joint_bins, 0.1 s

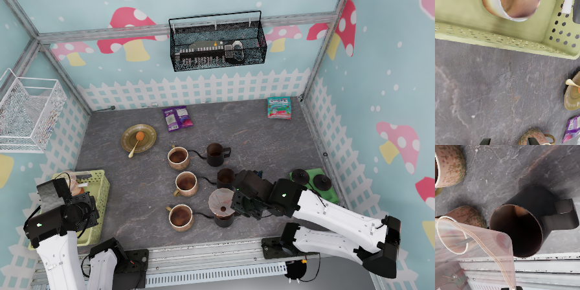R joints 56 52 48 -57 -4 82, 114 -115 166, 20 44 -88, -36 -80 -48, 5. L joints 22 38 52 -76 4 -84, 144 349 192, 46 10 -88, 85 23 47, 25. Camera -137 -48 933, 55 -3 -84, -8 -100 -2

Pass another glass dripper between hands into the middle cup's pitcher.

128 128 128 128 128 128 0 153 126 125 128 132 137 72
